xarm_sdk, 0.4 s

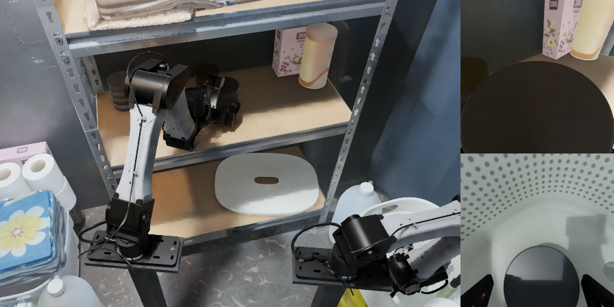R 177 -470 -310, 62 -14 -77, -25 -97 -2, 94. L 499 76 44, 88 -42 -22, -43 -90 1, 89. Camera -417 -24 823, 67 6 -74, 9 -100 0
right.set_servo_cartesian([176.9, -470.4, -309.6, -178.2, -39.2, -15.8])
right.set_gripper_position(842)
left.set_servo_cartesian([499.5, 76.2, 43.9, 178.2, -77.4, -23.5])
left.set_gripper_position(803)

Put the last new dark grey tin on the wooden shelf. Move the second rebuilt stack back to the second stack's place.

right.set_servo_cartesian([177.5, -474.0, -320.5, -179.4, -39.8, -15.2])
right.set_gripper_position(850)
left.set_servo_cartesian([495.9, 77.0, 22.3, 178.6, -77.5, -23.9])
left.set_gripper_position(848)
